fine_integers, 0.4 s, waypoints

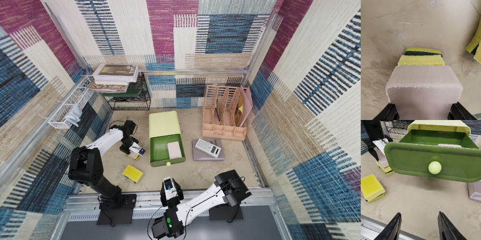R 51 4 177, 90 28 -35, 30 -95 1, 46. L 293 269 79, 3 8 -100, -88 48 1, 59. Camera -123 -54 893, 63 -2 -77, -3 -100 0
5082,362,17690,-24217,-3783,-16889,4638,29344,26872,7871,-15708,26383,791,5909

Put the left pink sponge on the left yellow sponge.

5080,370,17705,-24196,-3771,-16897,4638,29489,26813,7296,-15468,26444,736,8822
